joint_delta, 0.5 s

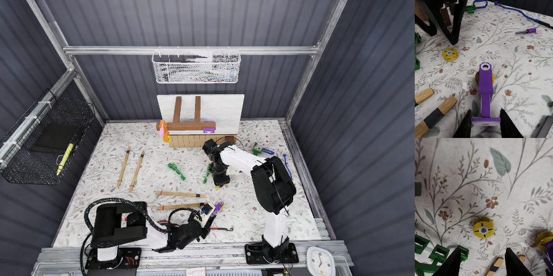R joints 33 109 78 -58 0 109, 298 -118 57, 2 0 -100, -97 -23 -1, 48. L joints -80 111 30 51 -31 -16, 151 -75 31, 63 -65 -43, -72 -69 -1, 29. Camera -131 -53 891, 64 -2 -77, -2 -100 0

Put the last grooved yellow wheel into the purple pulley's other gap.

R496514492515496500499 L500500500500500500499
